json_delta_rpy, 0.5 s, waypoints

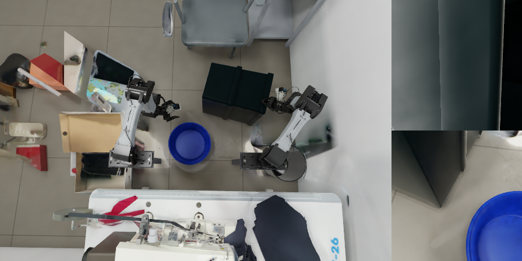R -313 -132 424, -14 74 -66, 98 17 -2, 75. L -384 430 428, -43 -60 -67, 18 67 -72, 32. Camera 18 -6 1705, -16 0 -99, -2 100 0

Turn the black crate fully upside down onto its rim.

{"right": {"position": {"x": -0.4, "y": -0.3, "z": 0.4}, "rotation": {"roll": -0.1, "pitch": 0.2, "yaw": 0.1}, "grip": 0.81}, "left": {"position": {"x": -17.8, "y": -10.3, "z": -6.0}, "rotation": {"roll": 1.1, "pitch": 3.7, "yaw": 8.1}, "grip": 0.27}}
